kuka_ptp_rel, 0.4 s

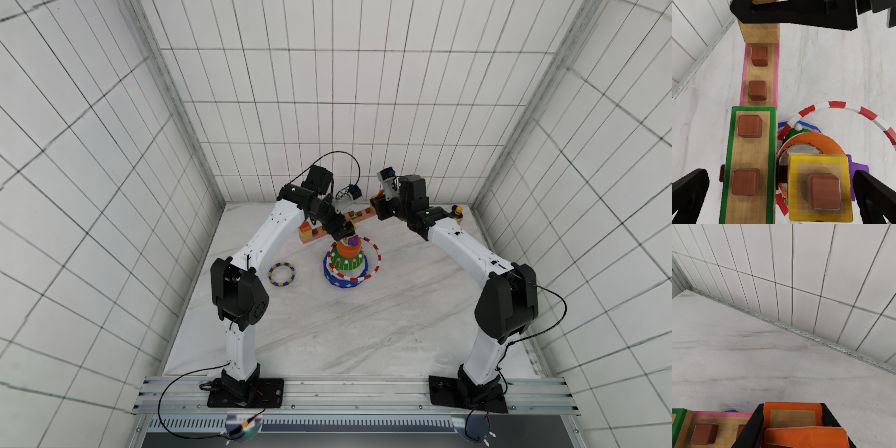R joints 29 105 93 -16 -5 -1, 503 -73 273, 77 43 -47, 47 -88 -4, 31. L joints -26 112 115 -58 21 31, 420 34 258, 33 -56 -76, -88 -47 -4, 92. Camera -129 61 893, 65 0 -76, 0 -100 0

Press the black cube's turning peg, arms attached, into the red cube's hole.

R: GRIP(0.0)
L: PTP_REL {A1 -0.09, A2 0.03, A3 0.07, A4 -0.05, A5 -0.02, A6 -0.05}
L: GRIP(92.1)
